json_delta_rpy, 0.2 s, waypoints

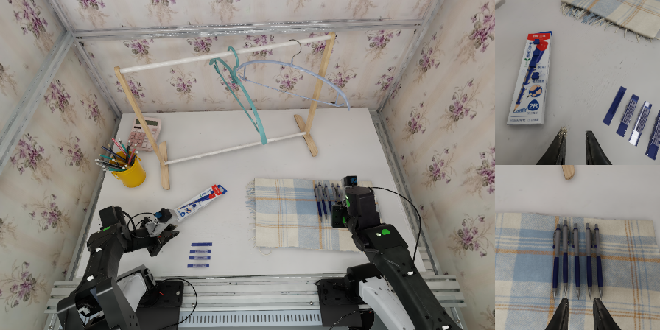R 226 -282 123, 67 -1 -74, 0 -100 2, 24. L 177 242 74, 43 -66 -62, -84 -55 1, 20. Camera -129 -7 923, 54 1 -84, -1 -100 -2

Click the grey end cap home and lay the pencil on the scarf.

{"done": true}
